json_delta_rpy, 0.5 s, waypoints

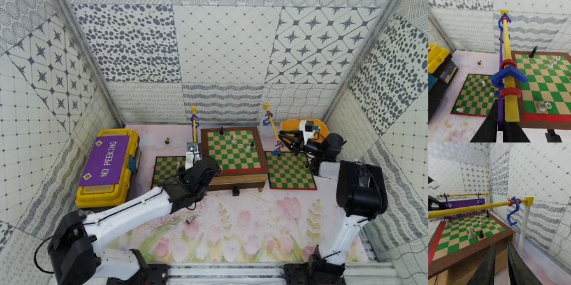R 467 -235 232, 48 88 5, 88 -48 0, 17. L 327 115 231, 87 7 -48, 9 -100 0, 5. Camera -99 49 879, 63 -1 -78, 0 -100 1

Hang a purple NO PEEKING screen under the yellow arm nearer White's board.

{"right": {"position": {"x": 0.1, "y": 0.0, "z": 0.2}, "rotation": {"roll": 0.0, "pitch": -0.1, "yaw": 0.0}}, "left": {"position": {"x": 0.2, "y": -3.1, "z": -3.5}, "rotation": {"roll": 0.2, "pitch": 0.3, "yaw": -0.4}, "grip": 0.00}}
